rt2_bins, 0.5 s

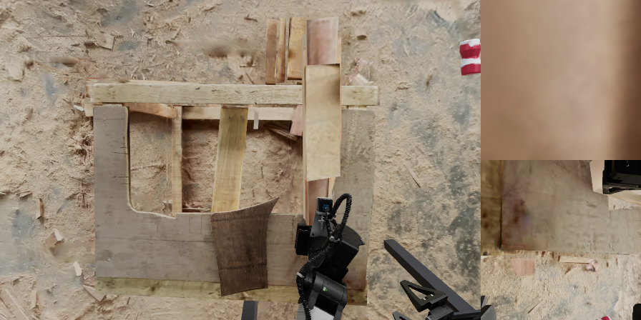R 182 -81 868, 43 42 -80, 90 -17 40, 93. L 351 67 758, 30 -7 -95, -24 -97 0, 57. Camera 597 145 1645, -6 9 -99, -17 -98 -8

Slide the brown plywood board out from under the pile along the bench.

0 128 128 127 128 128 128 0 128 128 128 128 128 128 213
